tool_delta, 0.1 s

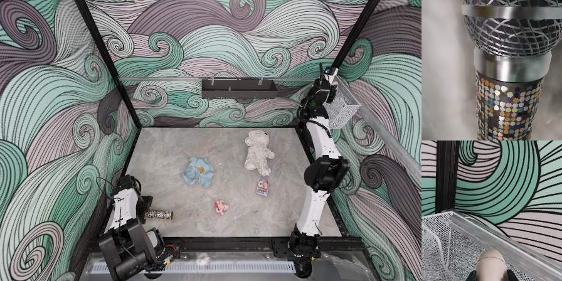R 561 433 697, 79 -9 60, 58 -18 -79, 24. L -305 839 253, 0 100 -2, 4 2 100, 75. Camera 881, 0 76 64, 100 0 0

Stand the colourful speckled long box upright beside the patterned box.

R510502529497508497494 L500507514497501501499
